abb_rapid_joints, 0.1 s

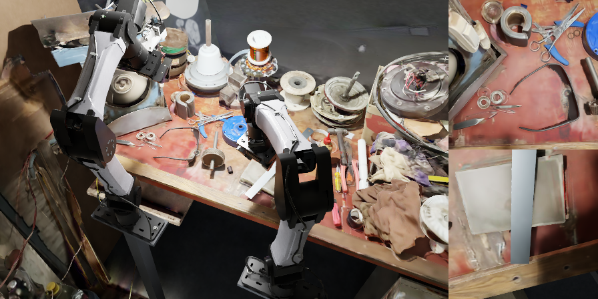R joints 38 89 77 -71 8 53, 245 -61 157, 16 -3 -99, -26 -97 -1, 56. L joints 13 76 99 -84 6 12, 276 279 322, 49 2 -87, 0 -100 -2, 92. Camera -400 -253 999, 58 27 -77, 43 -90 0
T_ROB_R: MoveAbsJ [38.2,89.2,77.4,-71.2,8.0,53.0], vmax, fine, tool0;
T_ROB_R: g_MoveTo 56.3;
T_ROB_L: MoveAbsJ [13.0,76.1,99.3,-83.6,6.0,12.0], vmax, fine, tool0;
T_ROB_L: g_MoveTo 92.0;

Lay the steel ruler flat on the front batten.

T_ROB_R: MoveAbsJ [40.0,92.0,75.0,-68.7,7.0,57.3], vmax, fine, tool0;
